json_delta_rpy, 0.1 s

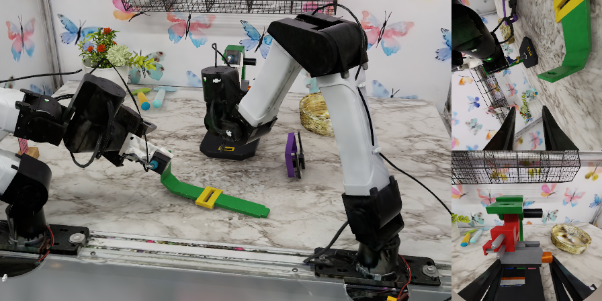R 387 -28 154, 99 -9 -8, -9 -100 -2, 67. L 185 128 139, 84 -38 -38, -22 41 -88, 36. Camera -722 -154 617, 87 12 -48, 14 -99 0

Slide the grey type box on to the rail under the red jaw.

{"right": {"position": {"x": 0.3, "y": 1.7, "z": 0.1}, "grip": 0.61}}
